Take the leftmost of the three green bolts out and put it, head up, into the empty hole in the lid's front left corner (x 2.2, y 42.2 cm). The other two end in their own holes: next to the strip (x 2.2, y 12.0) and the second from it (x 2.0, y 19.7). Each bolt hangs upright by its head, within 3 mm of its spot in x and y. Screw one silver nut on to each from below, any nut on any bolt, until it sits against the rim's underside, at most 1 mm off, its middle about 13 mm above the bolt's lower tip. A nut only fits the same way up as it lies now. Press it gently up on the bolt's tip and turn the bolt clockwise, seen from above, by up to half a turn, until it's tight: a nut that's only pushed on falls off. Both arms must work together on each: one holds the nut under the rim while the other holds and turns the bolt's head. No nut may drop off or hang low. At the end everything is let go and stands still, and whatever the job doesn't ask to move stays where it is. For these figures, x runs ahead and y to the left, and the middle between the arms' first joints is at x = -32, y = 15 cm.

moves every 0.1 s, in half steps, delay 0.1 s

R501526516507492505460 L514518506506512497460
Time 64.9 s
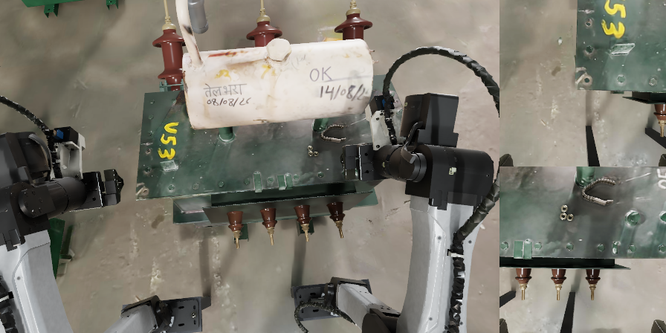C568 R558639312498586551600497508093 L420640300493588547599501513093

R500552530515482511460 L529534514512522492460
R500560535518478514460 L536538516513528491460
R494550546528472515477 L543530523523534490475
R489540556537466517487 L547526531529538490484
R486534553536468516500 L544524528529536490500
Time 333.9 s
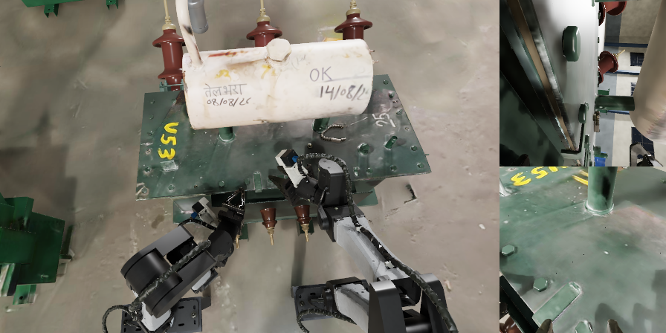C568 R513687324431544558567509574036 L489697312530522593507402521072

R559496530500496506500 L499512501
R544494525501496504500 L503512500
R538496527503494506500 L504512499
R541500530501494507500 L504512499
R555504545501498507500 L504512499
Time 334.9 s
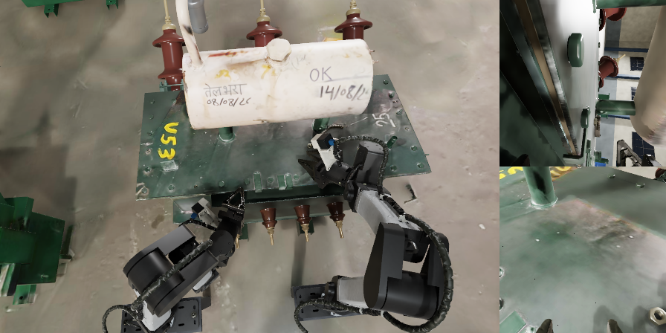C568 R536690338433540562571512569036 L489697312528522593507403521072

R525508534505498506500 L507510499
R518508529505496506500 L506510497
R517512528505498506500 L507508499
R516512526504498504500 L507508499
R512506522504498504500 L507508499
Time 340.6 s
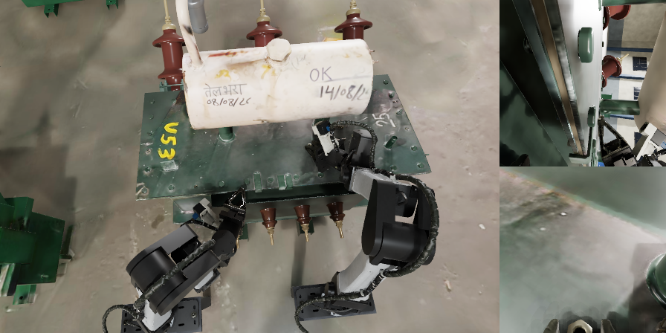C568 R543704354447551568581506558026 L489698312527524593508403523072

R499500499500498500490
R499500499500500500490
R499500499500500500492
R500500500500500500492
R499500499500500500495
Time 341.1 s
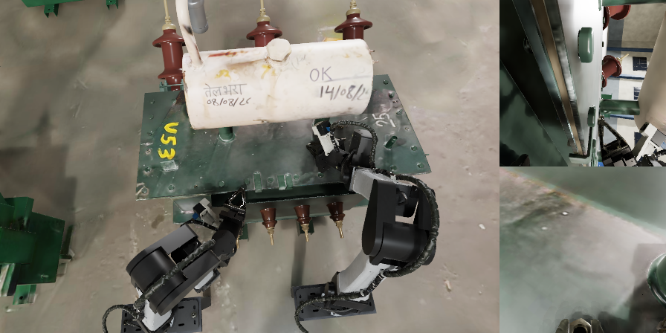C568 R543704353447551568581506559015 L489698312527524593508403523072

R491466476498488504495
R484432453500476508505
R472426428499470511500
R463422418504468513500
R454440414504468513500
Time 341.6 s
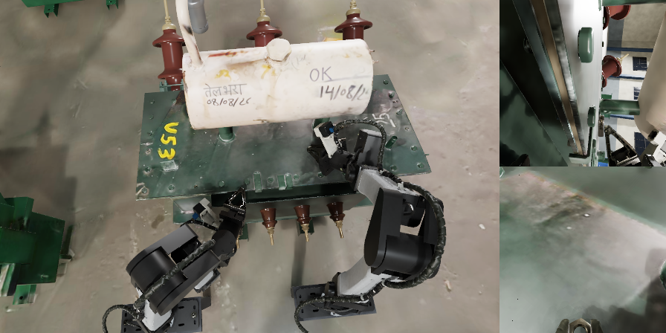C568 R541698348439550562575509566015 L489698312527524593508403523072

R448470404498468513500
R444488397495470513500
R444492400495470513500
R439494404498470513500
R433494409501468513500
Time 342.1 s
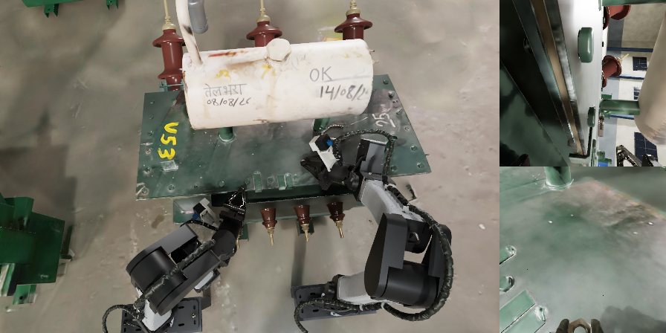C568 R533693333427546550562515577015 L489698312527524593508403523072

R429498410501468513500
R428502414501468513500
R426506419502470514500
R427508423502472514500
R425510433504472513500
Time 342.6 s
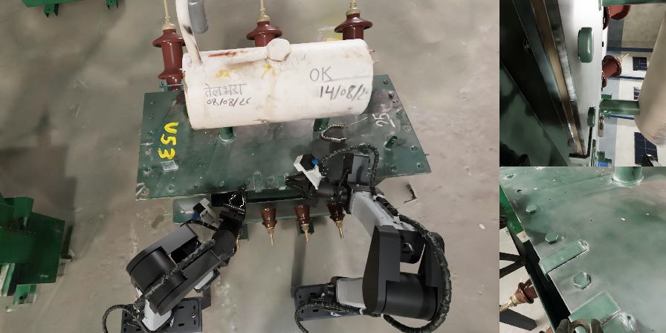C568 R520695318416541534545521587015 L489698312527524593508403523072

R425510447506472513500
R427508456506474513500
R448508466504482510500
R457512474501486510500
R461512481501488510500
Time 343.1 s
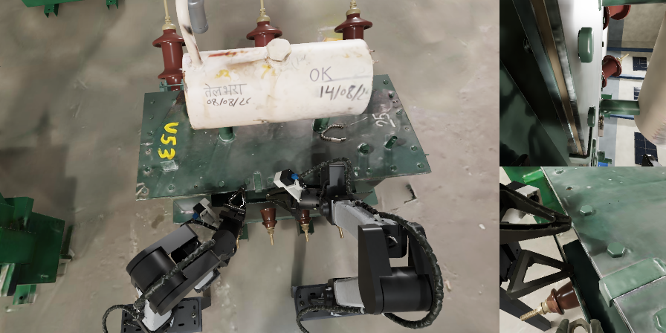C568 R507698310409536521529520593015 L489698312527524593508403523072

R460514480500488508500
R466512480498490507500
R471506483498492507500
R475506485498492507500
R478508482497492506500
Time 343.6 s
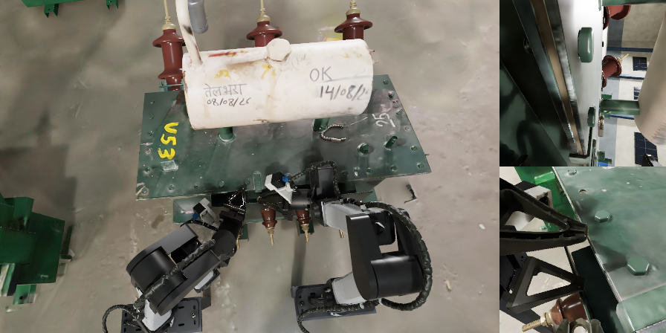C568 R501701308407533515523521595015 L489698312527524593508403523072

R480508481497492506500
R480506481498494504500
R481506482498494504500
R487504482498496504500
R492504485
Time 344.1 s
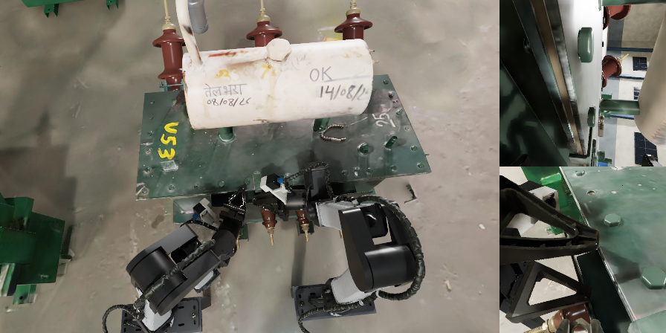C568 R498702308406531512519521596015 L489698312527524593508403523072

R495502486
R495502483
R495504483496496501500
R497504481496496501500
R497504481494496503500
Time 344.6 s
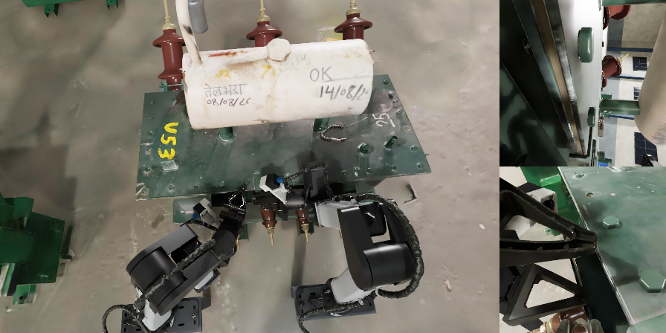C568 R497702308406531513519520596015 L489698312527524593508403523072

R495504483494496503500
R495504483
R496502484
R496500484
R496500484
R496502484
R496502484
R496502484
R496500484
R496502484
R496502484
R498502486
R498502486
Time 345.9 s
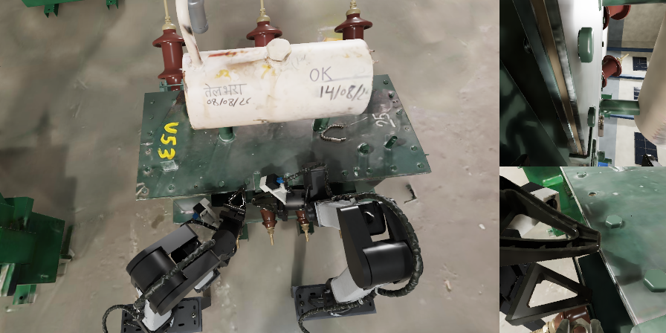C568 R497702308405530511518521596015 L489698312527524593508403523072

R498502486
R498502486
R498502486
R498502486
R498502486
R498502489
R499500493
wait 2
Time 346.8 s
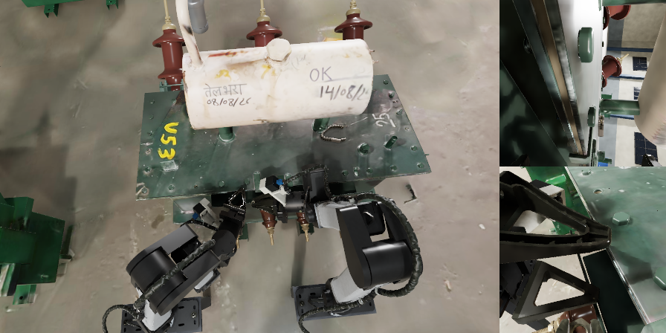C568 R497703306405530510517523596015 L489698312527524593508403523072

hold
R483500499502502496500
R467502500502502493500
R469502504502502493500
R475504517506510489500
R482508525506514486500
R479510525508514485500
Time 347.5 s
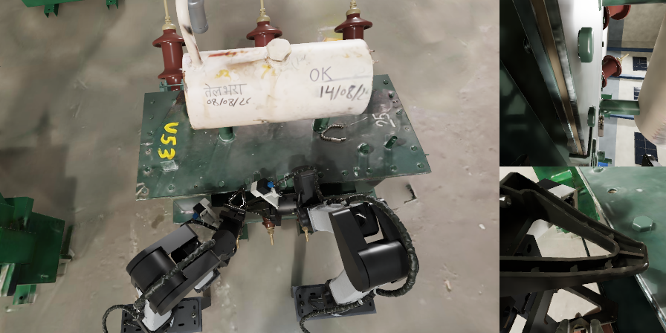C568 R491704303406533507516524596015 L489698312527524593508403523072

R486506523508512488500
R492506524508514488500
R495508527508514488500
R492506524509514489500
R495508524510512488500
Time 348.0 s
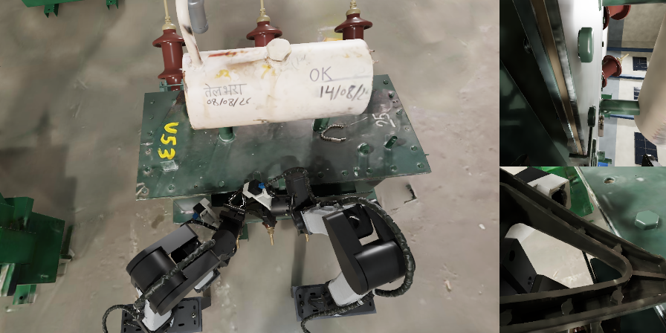C568 R488706304409539510520523595015 L489698312527524593508403523072

R499512523509512486500
R503510521508512488500
R505506520508510490500
R505502520507510493500
R505502520506508495500
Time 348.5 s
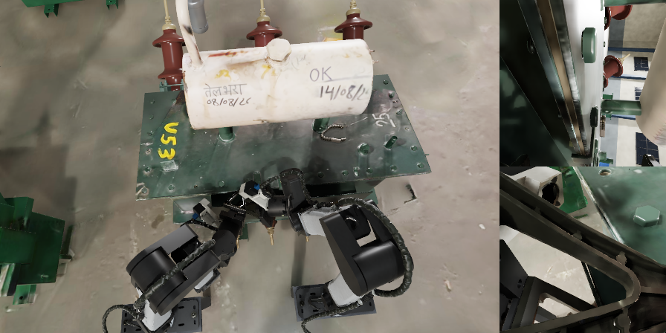C568 R488708304411543512523521595015 L489699312527524593508403523072

R505500517506508495500
R505500517506508495500
R506500519506508495500
R505500517506508495500
R505500517506508495500
R505500517506508495500
R505500517506508495500
R505500517506508495500
R505500517506508495500
R504500513504506496500
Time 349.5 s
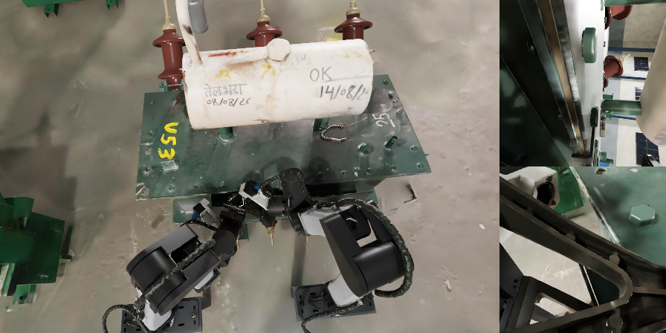C568 R488708305411544514525519595015 L489699312527524593508403523072

R501500510
R501500507
R501498507
R501498507
R501500507
R501500507
R500500506
R500498506
R501498507
R500498506
R500500506
R500498506
R501496510503504500500
R501492516504504502500
R501492516504504502500
R501492513
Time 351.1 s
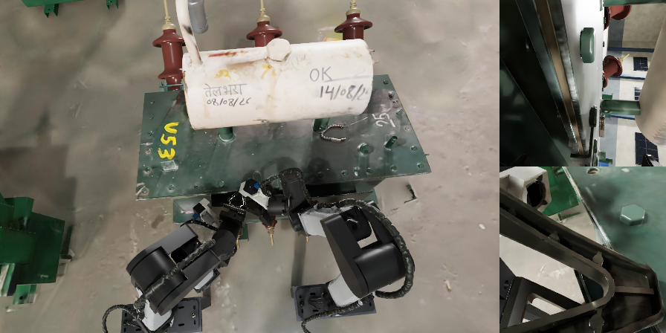C568 R488708306412545517527518595015 L489699312527524593508403523072

R499492511
R499494511
R499492511
R499494511
R499494511
R501494510
R499494511
R500494508
R500494508
R501494510
R501494510
R500494508
R500494508
R500494508
R500494508
R500494508
R501494510
R501494510
R500494508
R500494508
R500494508
R500494508
R500494508
R500494508503502503515
R500494508503502503515
R498494507503500503510
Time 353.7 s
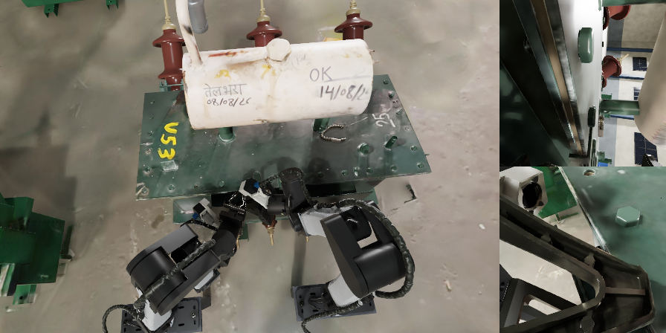C568 R488708307412545518528517594024 L489698312527524593507403522072

R498494504
R499494501
R499494501
R497488503501498507500
R497480503501496510500
R506470500502494517500
R514460498502490523500
R536454492502490520500
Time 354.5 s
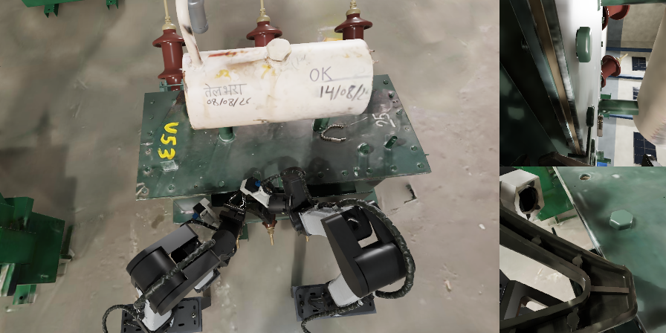C568 R489707308412543519529518594029 L489698312528523593507403522072

R553452481502490517500
R552438480505482512505
R543430479504474510505
R528432498505466509500
R523434519507464510500
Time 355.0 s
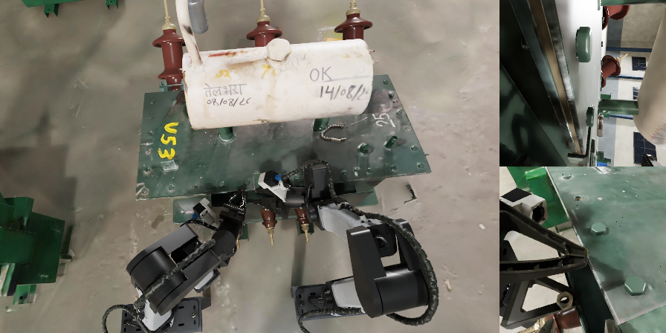C568 R499696311409537518525515596033 L489698312528523593507403522072

R514464528501466510500 L500498503501500501510
R506496522495468510500 L501494504503500500510
R501514510491472511500 L502490509503500500506
R499508496492480510500 L502490509
R494502497497484511500 L502488509503500500512
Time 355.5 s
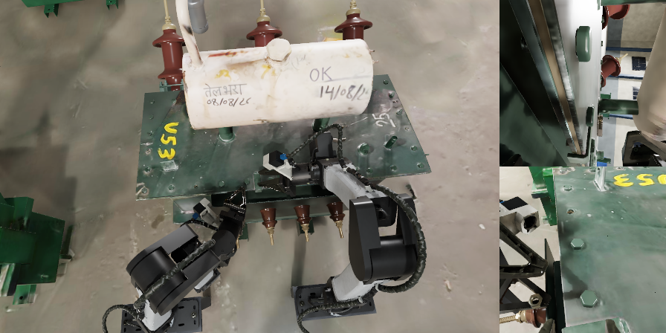C568 R501692321407536506509509599033 L490698312528523593507403522081

R490502498497488511500 L501486507503500500512
R487508504497488514500 L500486508503500500507
R487508504495490513500 L501484510
R487506504495490513500 L501486510506500500500
R487502504497490511500 L501486510
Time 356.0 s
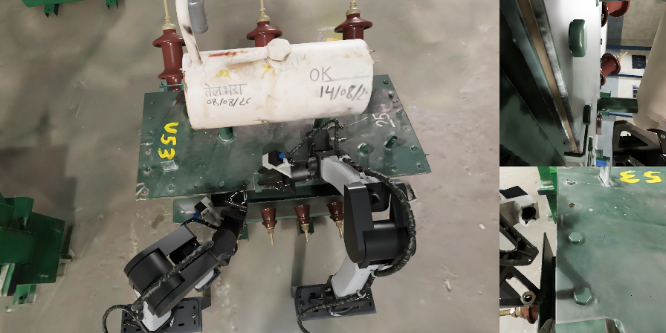C568 R501695323407536501504507600033 L490698312529523593507403522092

R484502504498490513500 L498486510
R484502501495492513500 L498484510
R486500497495492513500 L498486510
R489494497494494511500 L498486510
R490492495494496511500 L497486508
